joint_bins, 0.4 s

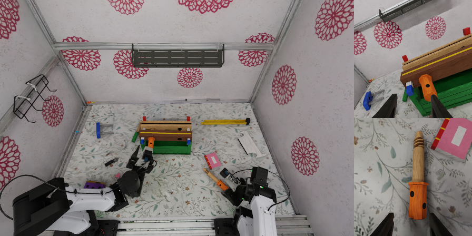R joints -23 42 19 -53 -30 -62, 148 -277 45, 40 38 -84, 69 -73 0, 49. L joints -59 81 19 58 -53 21, 280 95 188, 99 -11 -3, -11 -90 -42, 48. Camera -117 -51 881, 64 0 -77, -1 -100 -1

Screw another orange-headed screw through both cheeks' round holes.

145 139 117 157 133 146 139 128 128 128 128 128 128 137
